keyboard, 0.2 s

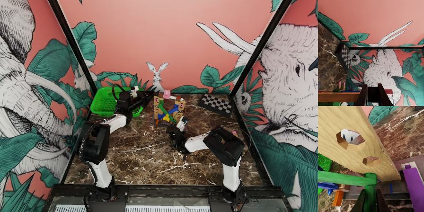R 107 809 515, -1 40 92, 83 51 -21, 16. L -34 603 601, 78 -1 63, 0 -100 -1, 16. Camera 879, 1 77 64, 100 -1 0

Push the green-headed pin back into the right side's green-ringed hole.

R> x2 L> a2 r1 x1
